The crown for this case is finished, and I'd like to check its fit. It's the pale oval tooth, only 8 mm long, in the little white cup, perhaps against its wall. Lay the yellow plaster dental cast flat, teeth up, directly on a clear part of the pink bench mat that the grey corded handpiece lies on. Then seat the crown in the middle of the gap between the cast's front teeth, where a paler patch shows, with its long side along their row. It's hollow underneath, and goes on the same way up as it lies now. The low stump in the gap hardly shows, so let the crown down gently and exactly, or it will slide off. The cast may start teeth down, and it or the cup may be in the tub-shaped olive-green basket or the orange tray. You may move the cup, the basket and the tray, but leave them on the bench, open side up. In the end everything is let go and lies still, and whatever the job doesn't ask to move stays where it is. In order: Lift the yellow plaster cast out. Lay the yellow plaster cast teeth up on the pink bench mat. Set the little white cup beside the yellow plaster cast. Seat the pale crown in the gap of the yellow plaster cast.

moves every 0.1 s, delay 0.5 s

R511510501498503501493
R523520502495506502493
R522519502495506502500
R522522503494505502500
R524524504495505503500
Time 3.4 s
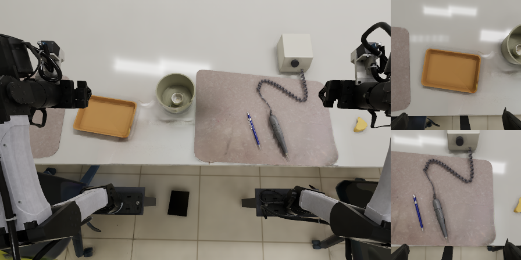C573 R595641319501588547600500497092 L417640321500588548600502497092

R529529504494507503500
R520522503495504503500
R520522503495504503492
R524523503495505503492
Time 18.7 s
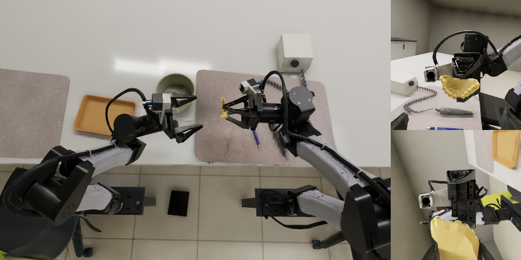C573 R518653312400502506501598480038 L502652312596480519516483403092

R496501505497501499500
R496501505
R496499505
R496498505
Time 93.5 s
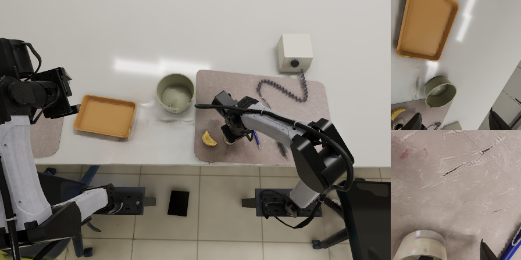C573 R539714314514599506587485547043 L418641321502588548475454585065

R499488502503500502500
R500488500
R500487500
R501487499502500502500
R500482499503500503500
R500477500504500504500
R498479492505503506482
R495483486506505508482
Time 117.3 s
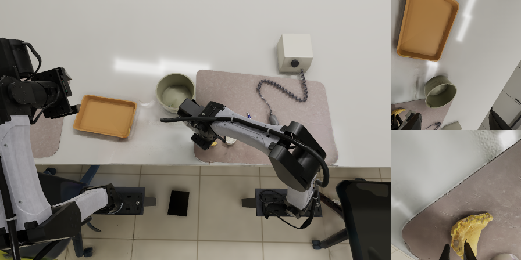C573 R509710307498600502564500577012 L418641321502588548475454585065

R493473505501500501500
R491470507
R490470507502500503500
R491477507502500504500
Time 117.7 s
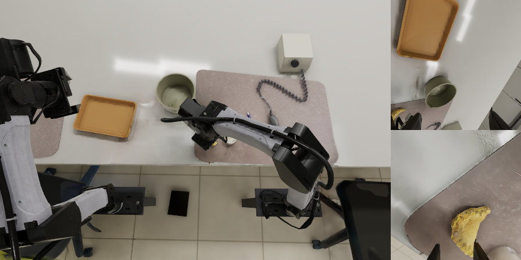C573 R511708305501600500564500577046 L418641321502588548475454585065

R491484506503500504500
R493488505503500503500
R493488505502500503500
R493488505502500504500
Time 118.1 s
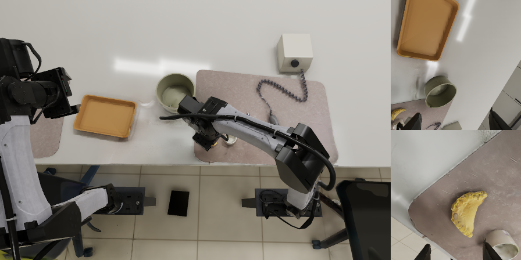C573 R511702305504600498564499577049 L418641321502588548475454585065

R492488505502500504500
R494490505502500503500
R496492503
R499495501
R500497500
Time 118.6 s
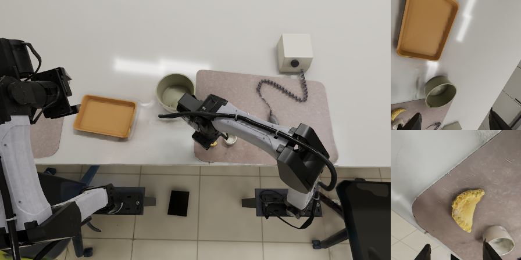C573 R511701305503600498564499577049 L418641321502588548475454585065

R500497500
R500497500
R500498500
hold
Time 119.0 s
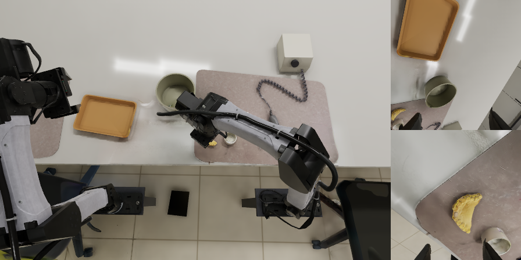C573 R509699306501600500564500577049 L418641321502588548475454585065

hold
hold
R505501501500505500500
R510501501500510500500
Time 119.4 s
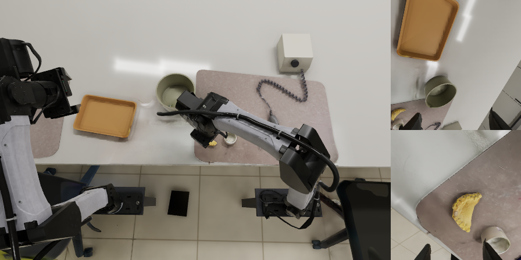C573 R509698306500600500564500577049 L418641321502588548475454585065

R517503500500517500500
R524507498499523499500
R528511499498527498500
R529512500497528498500
R528512499498528498500
R528511499498528498500
R528511498498528498500
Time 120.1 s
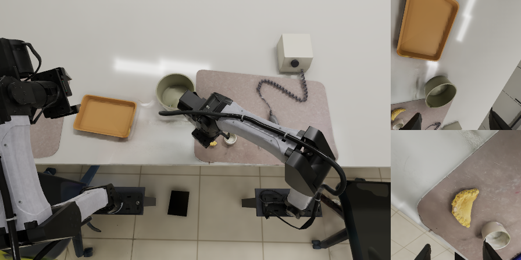C573 R512697306499600502572500570049 L418641321502588548475454585065

R527511499498528498500
R521511499498521498500
R518511498498519498500
R518511498498517498500
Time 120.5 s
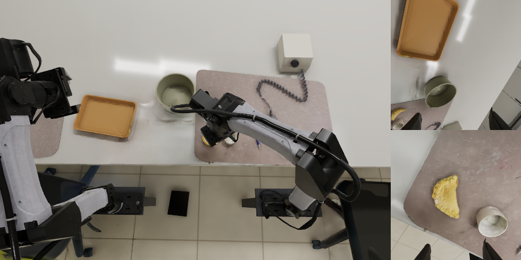C573 R519698306499600501587500549049 L418641321502588548475454585065

R518511498497516498500
R517510498498515498500
R516511498498514498500
R516511497498513498500
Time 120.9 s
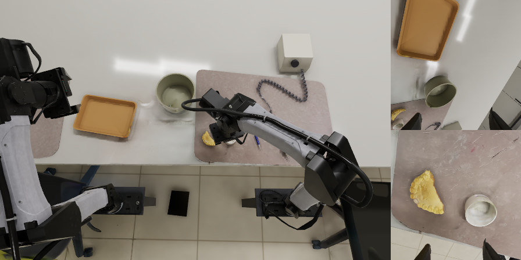C573 R525698306499600501596500529049 L418641321502588548475454585065

R516510498498513498500
R514510498498511498500
R511510497498508498500
R509510497498505498500
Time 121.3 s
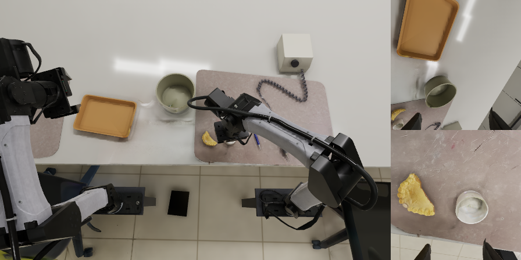C573 R528699306499600501599500515049 L418641321502588548475454585065

R508510497498504498500
R508510497498503498500
R508510497498503498500
R506507498498502498500
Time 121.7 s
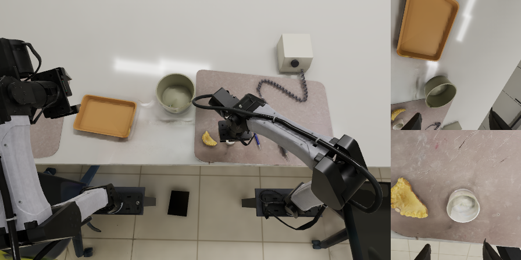C573 R531699306499600501600501506049 L418641321502588548475454585065

R503504499
R501503500
R501503499
R501503499
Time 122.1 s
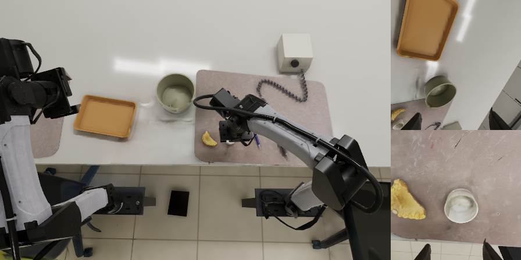C573 R532700305500600500600500504049 L418641321502588548475454585065

R501503499
R500502500
hold
hold
hold
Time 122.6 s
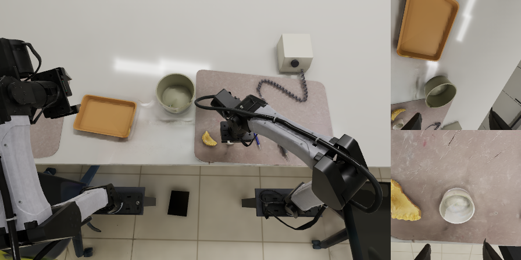C573 R533701305501600499600499503049 L418641321502588548475454585065

hold
hold
hold
hold
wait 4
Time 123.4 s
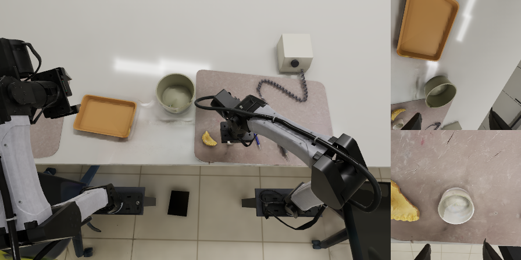C573 R533701305501600499600499503049 L418641321502588548475454585065

hold
hold
hold
hold
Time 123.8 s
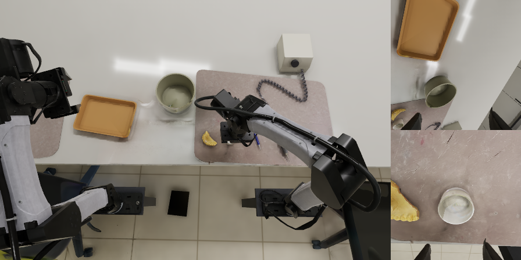C573 R533701305501600499600499503049 L418641321502588548475454585065

hold
hold
hold
hold
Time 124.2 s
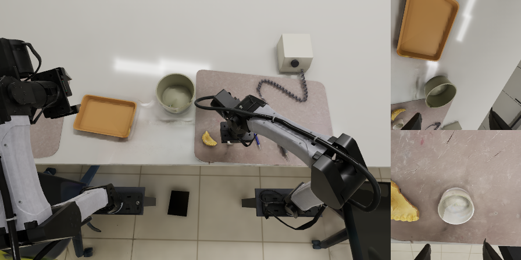C573 R533701305501600499600499503049 L418641321502588548475454585065

done
